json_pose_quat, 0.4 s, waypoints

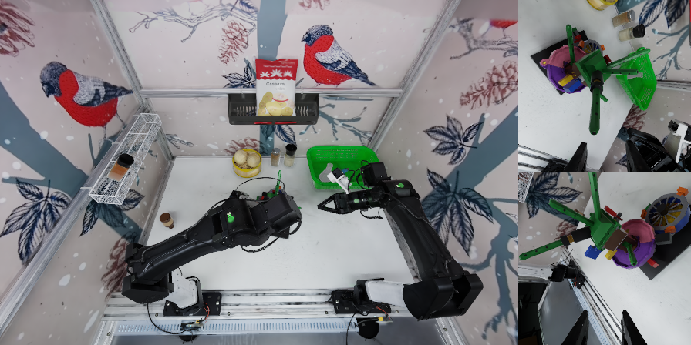R 243 -154 281, 15 82 -56, 47 -56 -68, 30. L 187 26 351, 67 -27 -69, 52 -49 70, 33. Camera -127 74 901, 65 -1 -76, -1 -100 1
{"right": {"position": [0.243, -0.154, 0.281], "rotation": [0.434, -0.863, -0.182, -0.181], "gripper": 0.030}, "left": {"position": [0.187, 0.026, 0.351], "rotation": [0.295, 0.823, 0.411, 0.259], "gripper": 0.033}}

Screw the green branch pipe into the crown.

{"right": {"position": [0.242, -0.152, 0.282], "rotation": [0.437, -0.861, -0.185, -0.182]}, "left": {"position": [0.188, 0.030, 0.348], "rotation": [0.285, 0.826, 0.407, 0.265]}}
